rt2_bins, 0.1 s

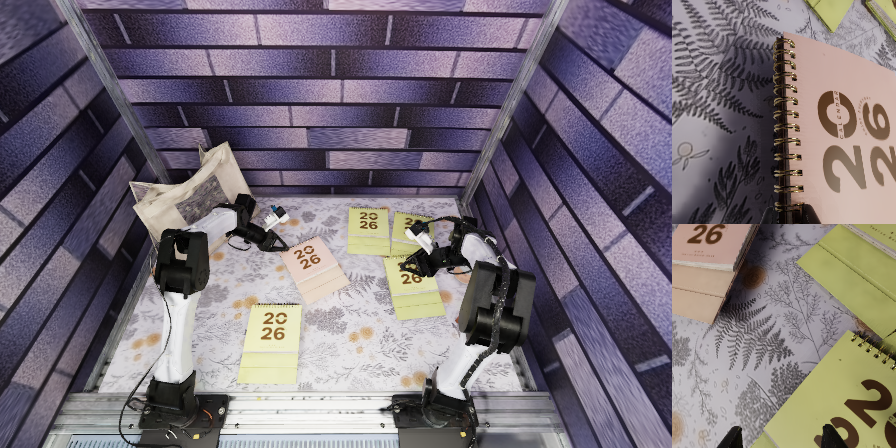R 357 -276 118, 26 69 -67, 72 -61 -35, 42. L 464 108 48, -1 -77 -64, -73 -43 53, 15. Camera -124 -55 882, 64 -1 -77, 0 -100 1

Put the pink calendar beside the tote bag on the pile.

0 128 128 128 128 128 128 141 108 134 129 128 127 114 255
